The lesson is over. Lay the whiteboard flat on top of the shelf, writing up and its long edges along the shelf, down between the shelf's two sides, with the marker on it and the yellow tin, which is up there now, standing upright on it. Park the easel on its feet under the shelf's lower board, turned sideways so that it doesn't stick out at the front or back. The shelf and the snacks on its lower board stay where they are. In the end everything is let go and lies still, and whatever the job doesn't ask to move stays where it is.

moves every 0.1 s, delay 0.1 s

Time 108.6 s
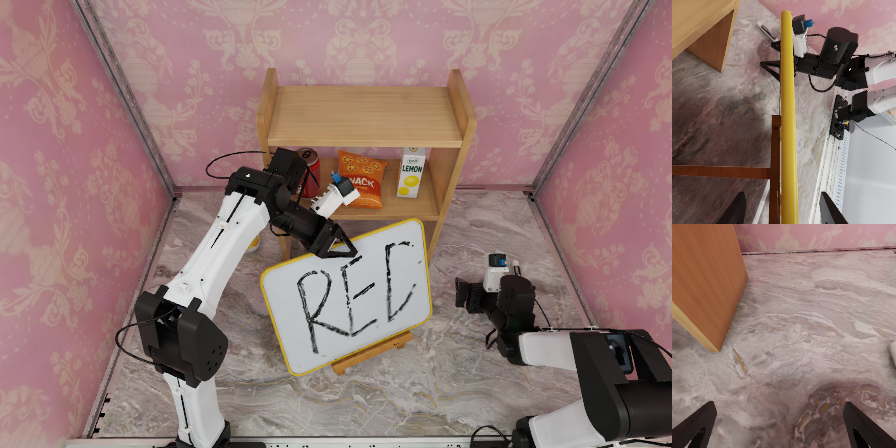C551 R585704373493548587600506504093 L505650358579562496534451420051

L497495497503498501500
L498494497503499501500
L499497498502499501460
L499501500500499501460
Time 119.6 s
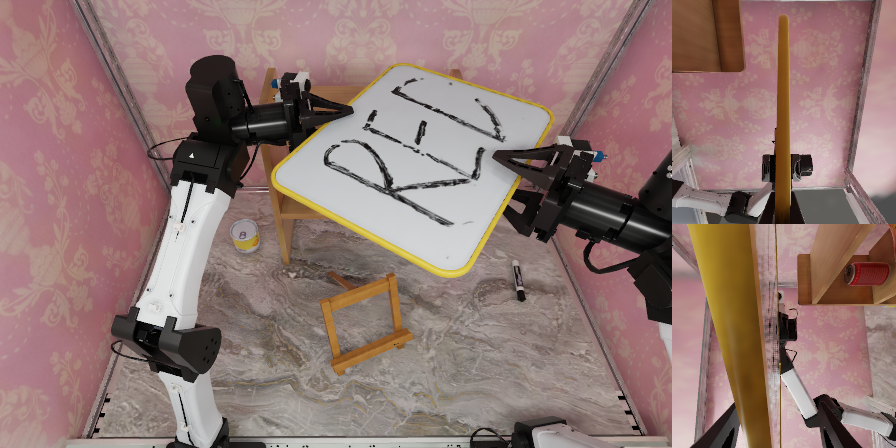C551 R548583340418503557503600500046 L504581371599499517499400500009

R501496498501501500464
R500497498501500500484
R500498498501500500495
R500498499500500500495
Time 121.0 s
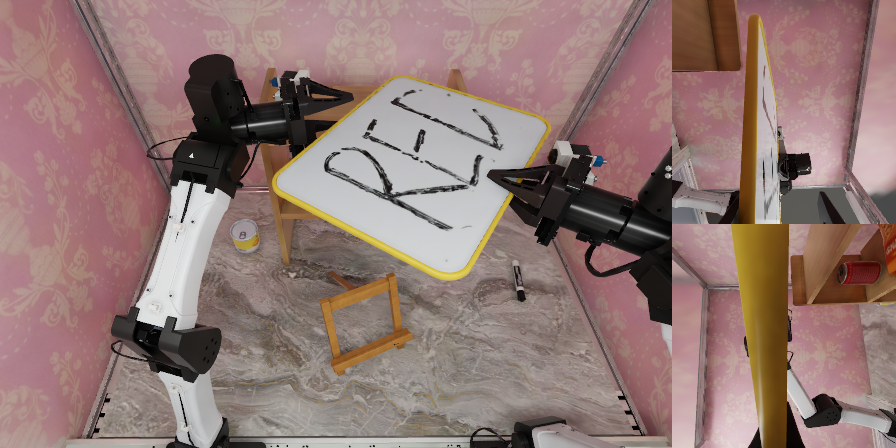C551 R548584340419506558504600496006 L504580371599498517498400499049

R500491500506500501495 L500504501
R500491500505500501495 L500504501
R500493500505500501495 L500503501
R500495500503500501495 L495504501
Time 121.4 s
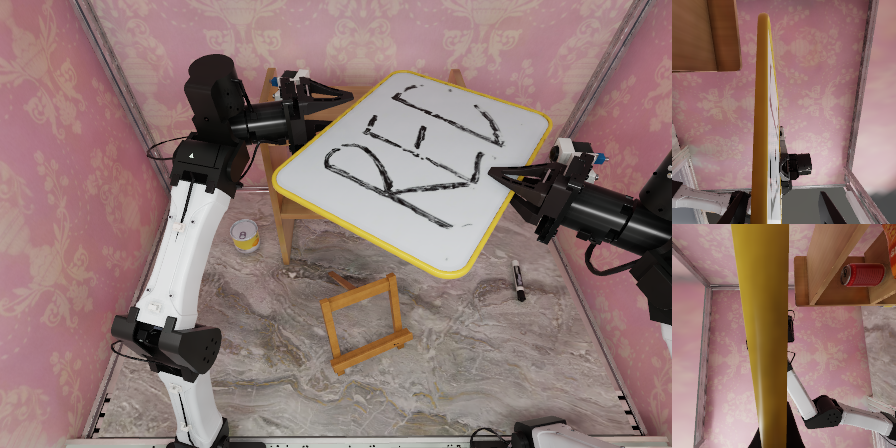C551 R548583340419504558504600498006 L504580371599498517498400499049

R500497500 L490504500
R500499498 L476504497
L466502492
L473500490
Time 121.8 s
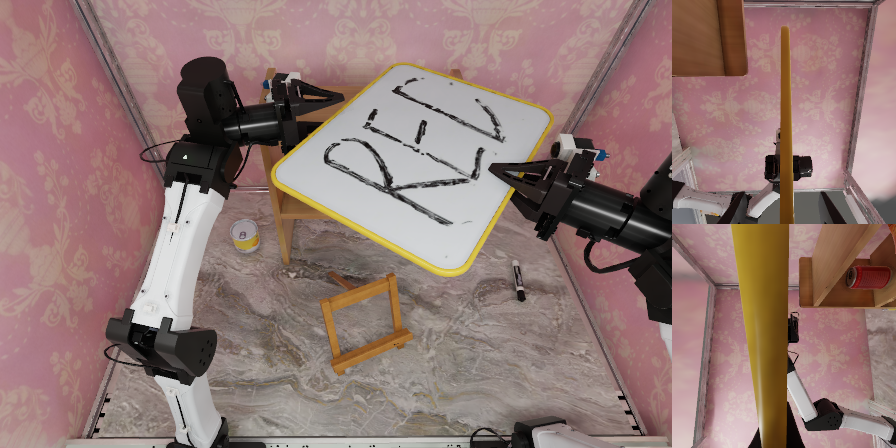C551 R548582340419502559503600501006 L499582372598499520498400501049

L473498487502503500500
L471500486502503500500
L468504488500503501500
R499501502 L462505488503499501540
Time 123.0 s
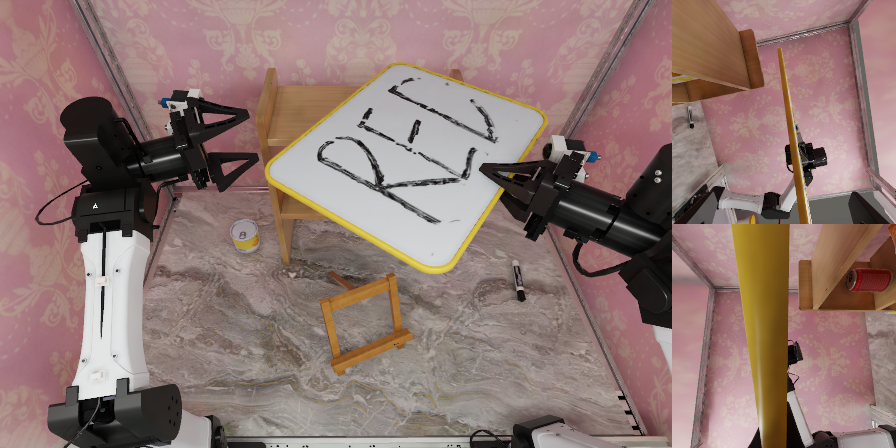C551 R545583342421502561503600501006 L467586361593499538507402480091

R489501535503515501495 L476546514511484510500
R493500531503514501495 L483537514509488509500
R495497532504515502495 L486537518509488510500
R496494530505516503495 L487539519509488511500
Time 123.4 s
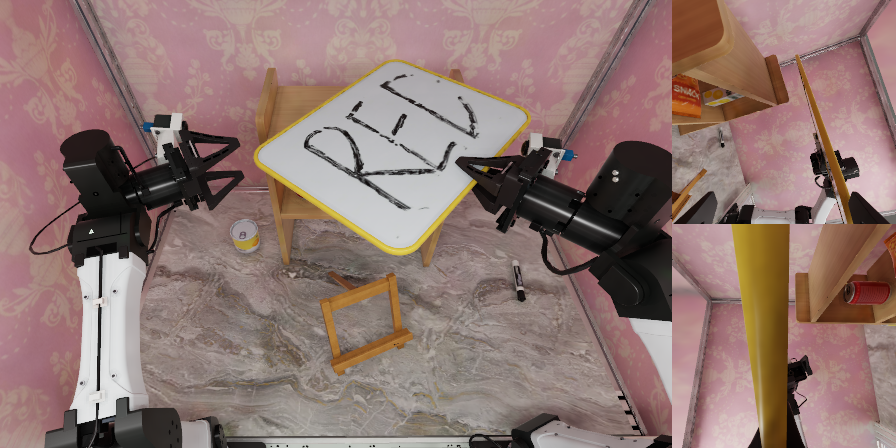C551 R540586349426503568504600501006 L460598364586502551519406473091

R493492527506515503495 L487541519508488512500
R492491527506515503495 L487542521508488513500
R493491528507515503495 L488542522508489514500
R493491529507515504495 L489545522508489514500
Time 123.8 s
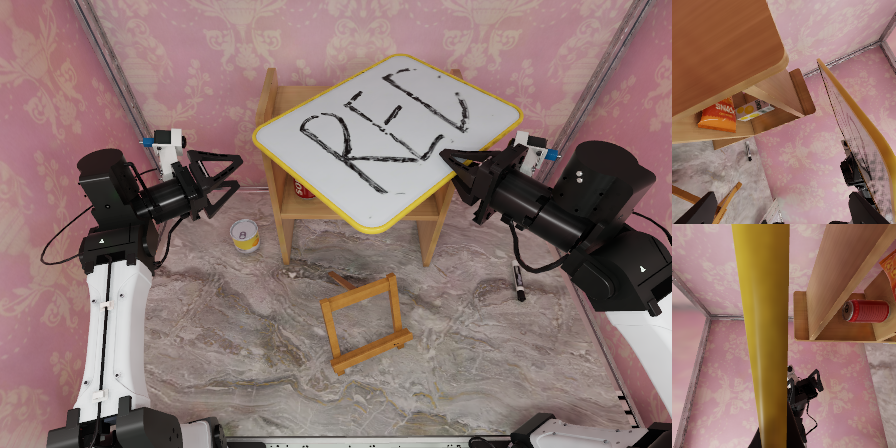C551 R535587355434502575504600501006 L457610369579507561532410469091

R497490523507512503495 L493532516507492511500
R497490521507512503495 L494531515507492512500
R495489520507512503495 L494531515509492513500
R492488521508513504495 L494538516509492514500
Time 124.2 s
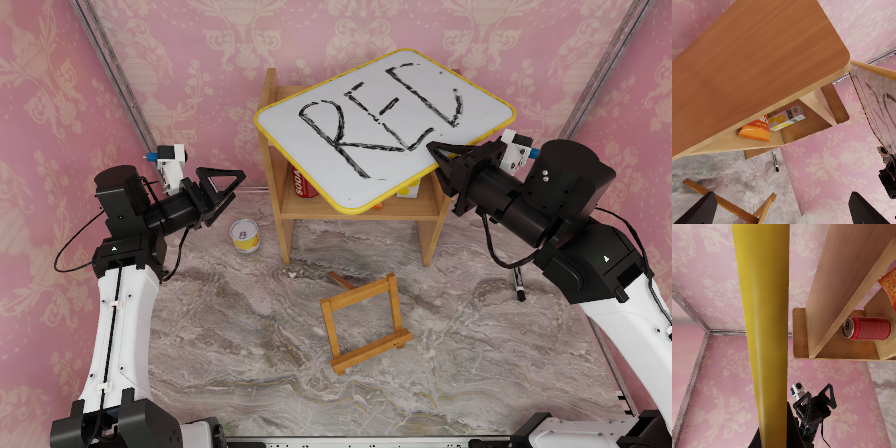C551 R533589361443501582504600502006 L453622374571513570545416470091

R494489518507511503495 L497531513506494511500
R495490519507512503495 L497530514506494512500
R495491520507513503495 L497531515508493514500
R493490521508514503495 L496541516507492515500
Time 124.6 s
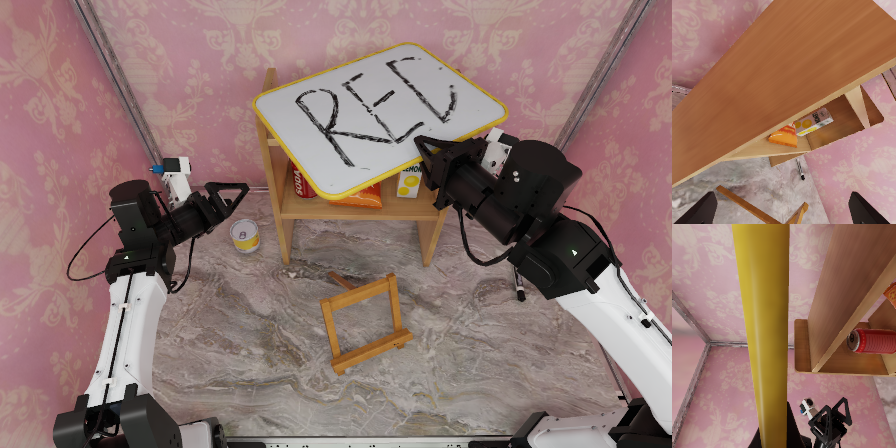C551 R529589366450498587503600504006 L451632377563517576557423470091

R490492522508514503495 L494545516507491516500
R490493522507515503495 L492543517508491517500
R492492520507514503495 L491538516508491517500
R493490520508515503495 L490538517508490517500
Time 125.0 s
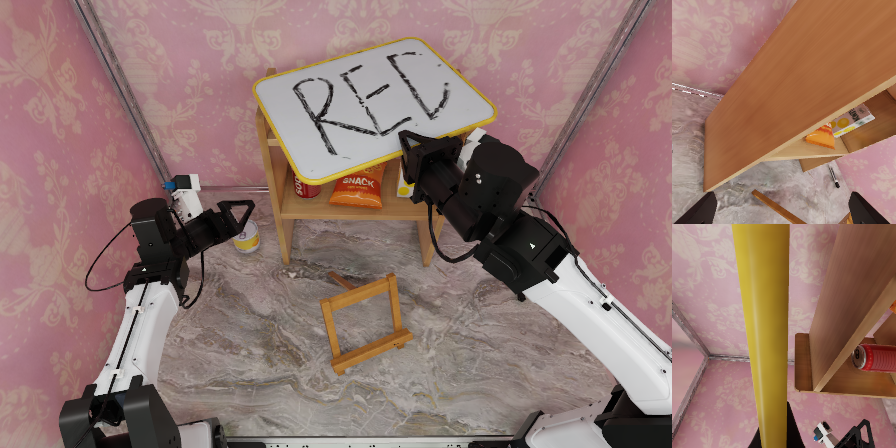C551 R524592372460495592504600507006 L449647381553522582570434473091

R494486519509515504495 L489541519508490518500
R496483516509514505495 L490541518507491516500
R496480515509514505495 L489542519506490517500
R496478515510515506495 L488540520507490517500
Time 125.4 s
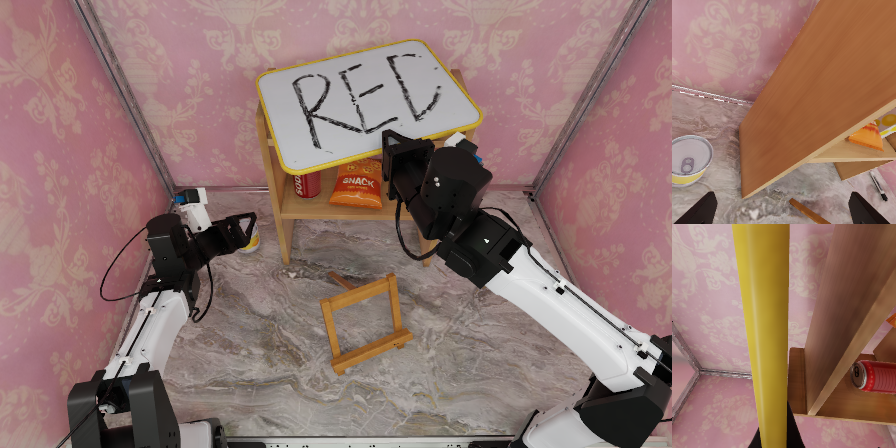C551 R519596379472494596506599508006 L446659384541525588582447477091

R497477513510514506495 L490535518507491516500
R496481513509513505495 L489537518507490517500
R495486513507513504495 L488537518508490518500
R495487511506512503495 L490533517507491516500
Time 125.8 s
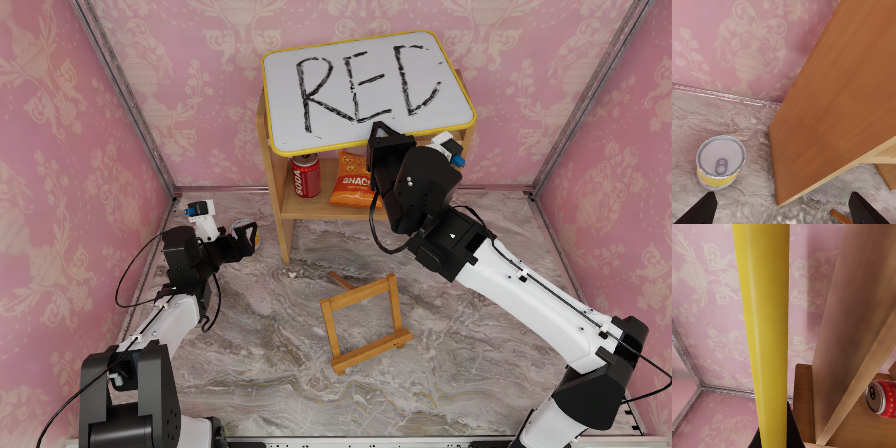C551 R516595384485487598504599514006 L442671389528527592591461483091

R495490510506510503495 L489536517507490517500
R496492508505509502495 L490534515507490517500
R497492507504508502495 L491532514507490516500
R497491505504506501495 L492530510506491515500
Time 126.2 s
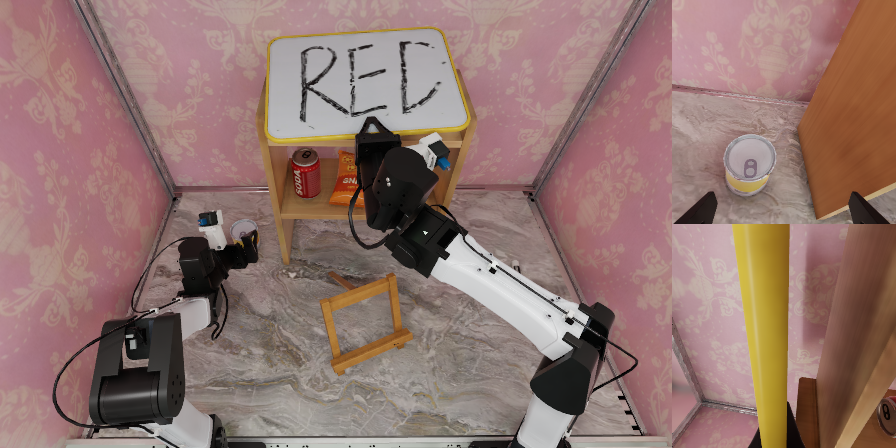C551 R513595387496483598503598517006 L439684393515526595597477491091

R497492504503504500495 L493523508506492513500
R497493502502503500495 L495519506505494511500
R496494502 L497517504504495510500
R494495502 L499516503503496508500
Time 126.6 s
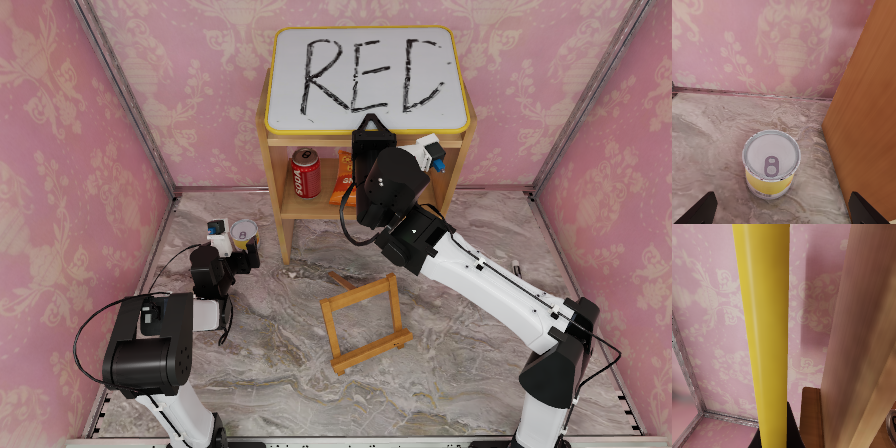C551 R513595389502481598502598519006 L436691395504523597599489498091

R493497503 L501517501502497507500
R493497503501499497495 L502514500500498504500
R493498502501499497495 L502515500500498504500
R493498502500499496495 L502515499499498504500
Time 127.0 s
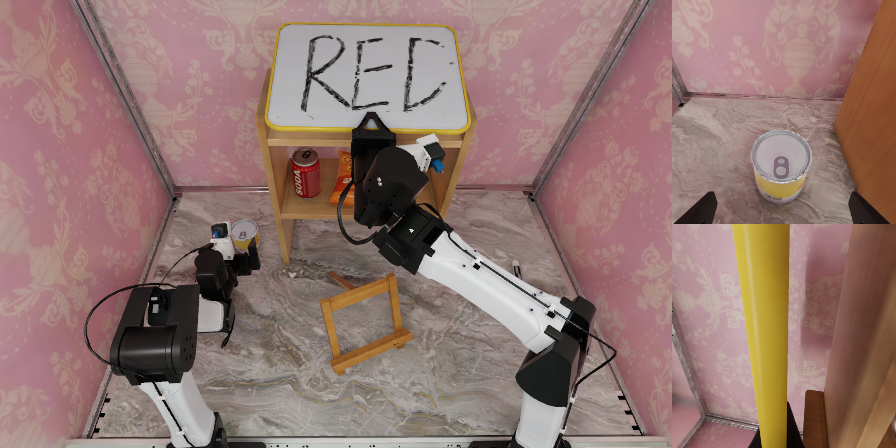C551 R514594389504480598501598520006 L434693396499520598600495502091

R493499502500498496495 L503520499499499504500
R493499502500498496495 L503522498498499504500
R493501502500498496495 L504519498498499503500
R493501501500498497495 L505514498
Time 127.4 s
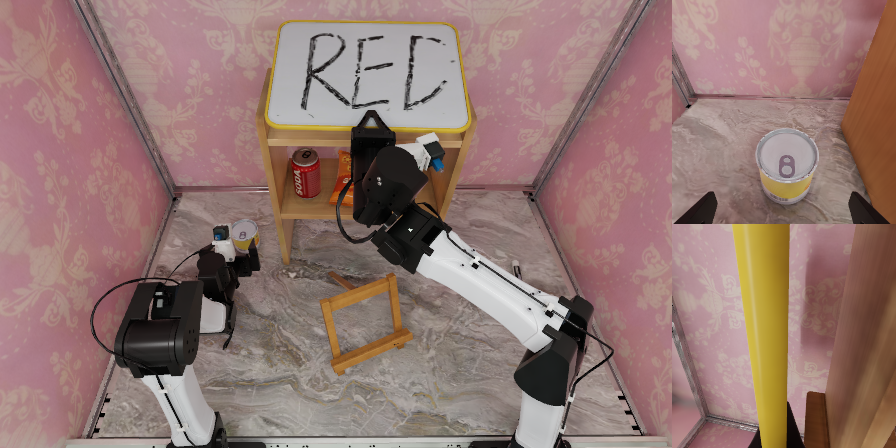C551 R513593389504479598501598521006 L434695397496520598600499504091

R494501501499498498495 L506511498
R495500500 L505511498
R497500500 L505512498
L505513498497502500500
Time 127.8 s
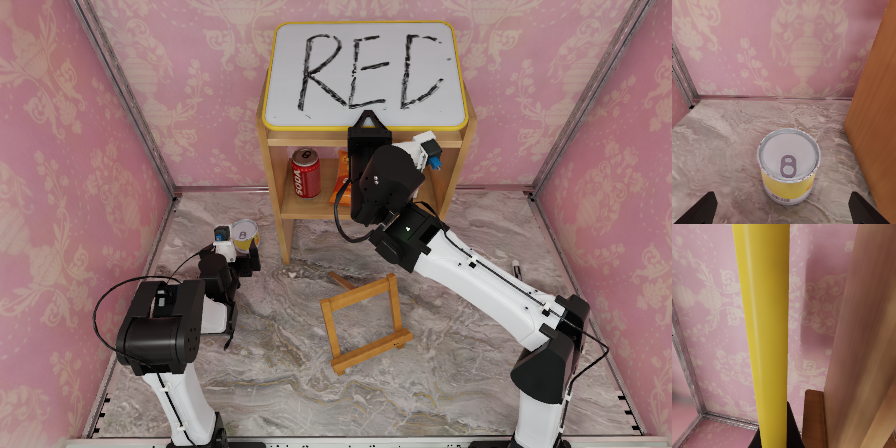C551 R512593389503479598503598520006 L434695397495519598600500505091

L505512498497501500500
L503509498
L503504499
hold
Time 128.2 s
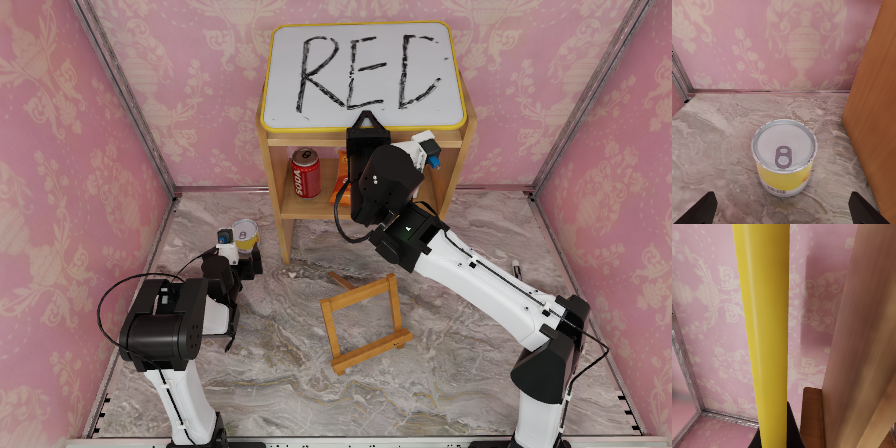C551 R512594389502480598504598520006 L435698396496521598600500504091

hold
hold
hold
hold
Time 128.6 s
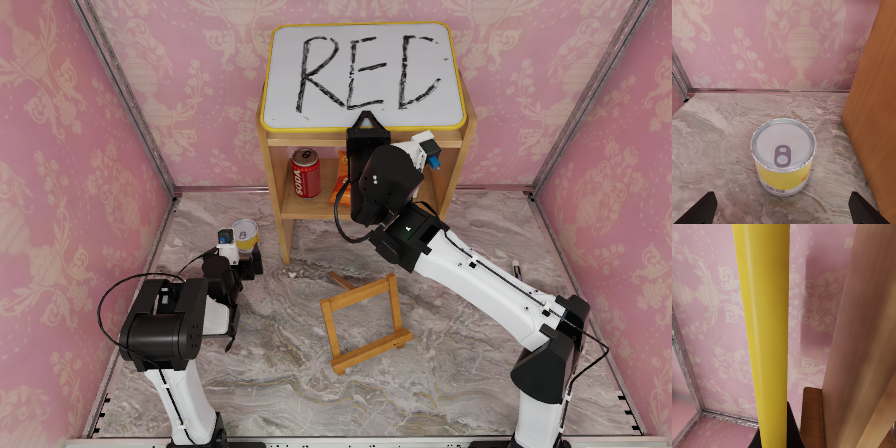C551 R511594389502480598504598520006 L435698396496521598600500504091

hold
R503502501
R505505503500500501495
R506514505499500502495
R508522506498500502495
R508524504498500502495
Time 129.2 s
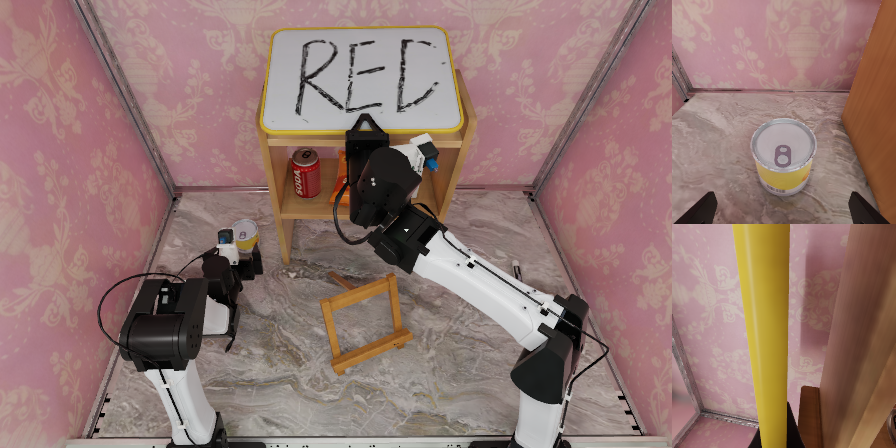C551 R511597390501482598503598518006 L435698396496521598600500504091

R510517500499500503495
R510516499497501499495
R509516500497502497495
R508517501495502495495
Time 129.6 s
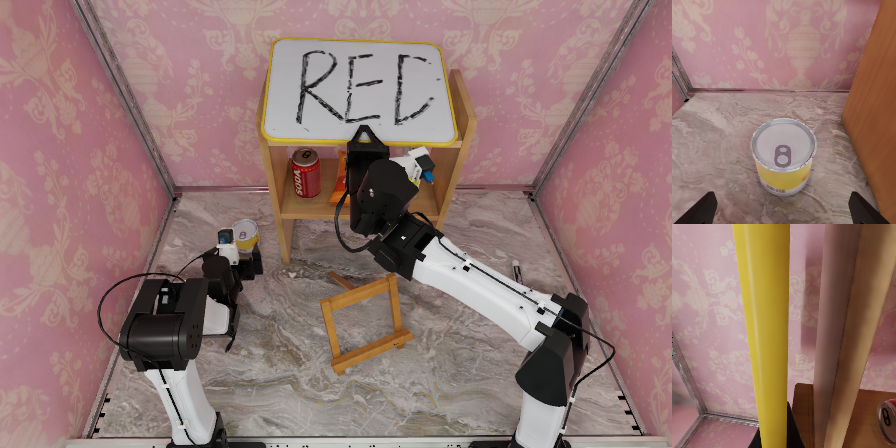C551 R511602390501482598496598518006 L435698396496521598600500504091

R508518501494502494495
R508519501493502494495
R507518500494502495495
R507511498496502497495
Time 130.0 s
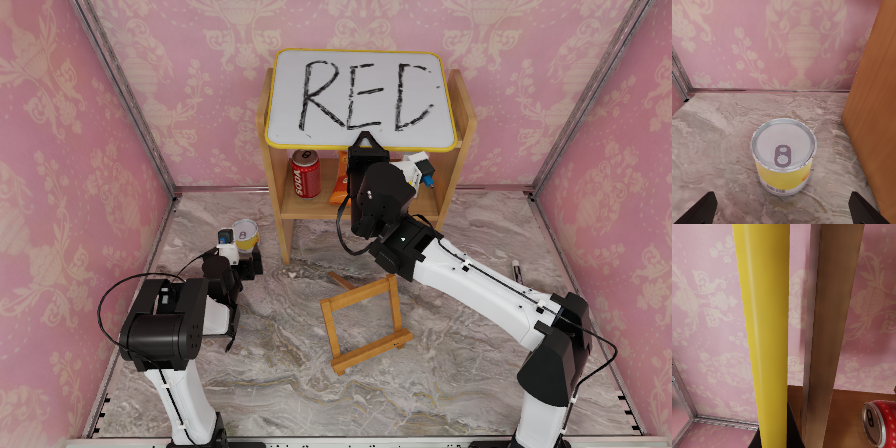C551 R512607392501486599498599514006 L435698396496521598600500504091

R508505497494501498495
R508502497493501499495
R508499497491501500495
R508498497490501500495
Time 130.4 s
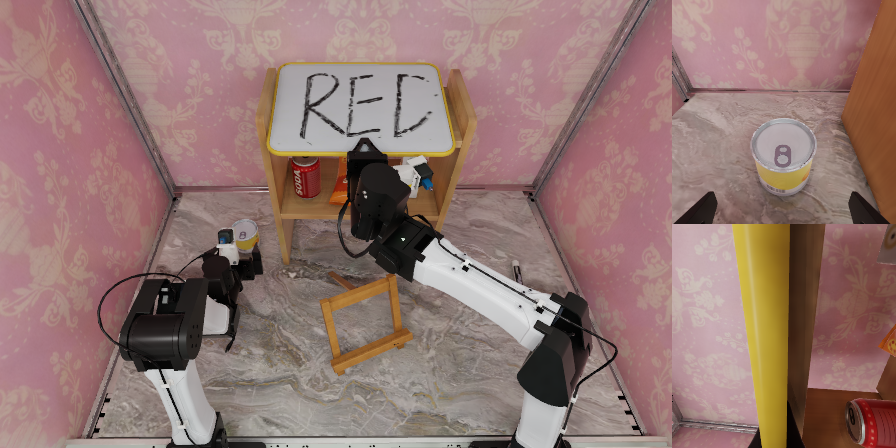C551 R512610392501491600501600509006 L435698396496521598600500504091

R508498498491502500495
R508500498493502500495
R507503500495502500495
R506505501496503499495
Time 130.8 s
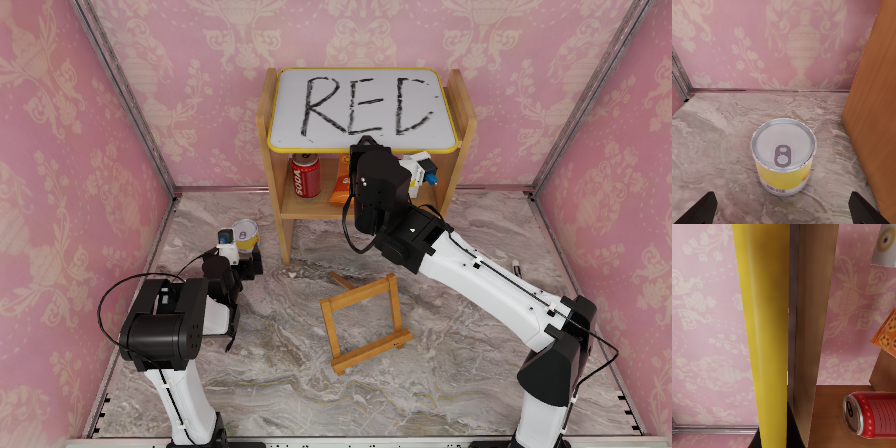C551 R512609391500499600500600501006 L435698396496521598600500504091

R506503501498503499495
R506499501499503500495
R506499501
R505499501
